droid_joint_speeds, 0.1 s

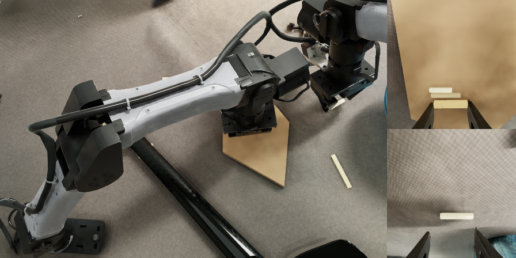R joints 35 128 100 -75 -1 4, 302 -182 36, -20 -11 -97, 51 -86 -1, 51. L joints -59 139 119 -71 1 -68, 238 4 30, -2 2 -100, 17 -99 -2, 38. Camera 8 -6 706, 32 17 -93, 7 -98 -16

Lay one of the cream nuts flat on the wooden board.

[0.00, 0.00, 0.00, 0.00, 0.00, 0.00, 0.44, 0.01, -0.02, -0.05, -0.01, 0.05, 0.07, 0.66]
